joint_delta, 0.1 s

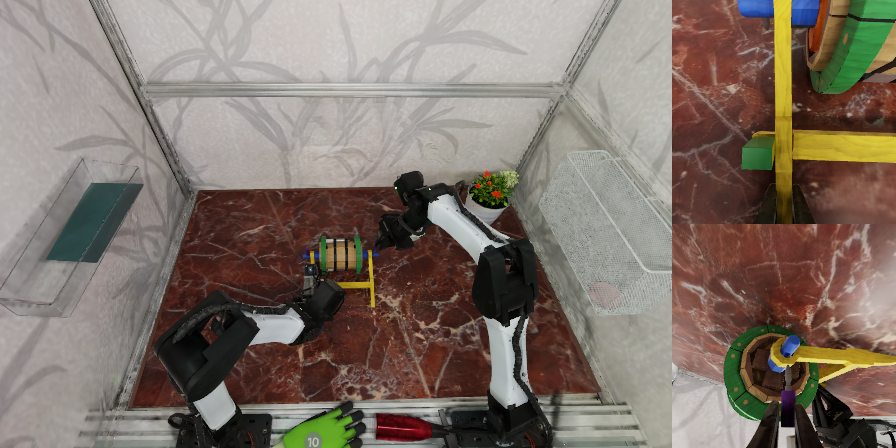R joints 19 126 111 -61 -28 90, 424 -64 110, 5 52 -85, -91 -34 -25, 10. L joints -44 97 39 2 -30 -38, 312 115 20, 69 2 -73, 5 -100 2, 10. Camera -124 66 885, 63 -1 -78, -1 -100 1

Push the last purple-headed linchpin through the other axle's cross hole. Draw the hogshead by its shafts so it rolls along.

R497503499504498498493 L500500500500500500494
